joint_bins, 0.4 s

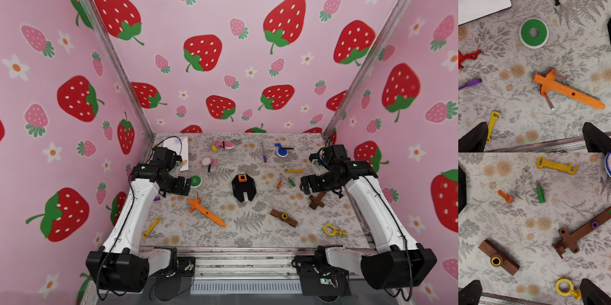R joints 4 71 73 -73 -3 -6, 254 -282 204, 31 8 -95, 17 -99 -3, 96. L joints -4 71 72 -72 4 5, 254 278 201, 31 -9 -95, -18 -98 3, 96. Camera -118 62 886, 63 0 -78, -1 -100 -1

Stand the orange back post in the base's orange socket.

129 127 128 129 129 129 255 128 128 129 128 128 127 255
